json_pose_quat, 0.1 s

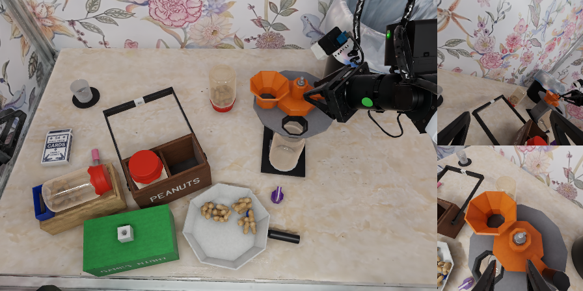R 407 -170 237, 53 57 -62, 72 -69 -2, 35. L 323 392 261, 86 -51 7, -46 -70 55, 92. Camera 3 -1 710, 51 3 -86, 3 -100 -2
{"right": {"position": [0.407, -0.170, 0.237], "rotation": [0.178, -0.830, -0.351, -0.396], "gripper": 0.035}, "left": {"position": [0.323, 0.392, 0.261], "rotation": [0.387, 0.682, 0.017, 0.621], "gripper": 0.092}}

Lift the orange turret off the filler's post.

{"right": {"position": [0.413, -0.174, 0.240], "rotation": [0.166, -0.831, -0.343, -0.404]}, "left": {"gripper": 0.091}}
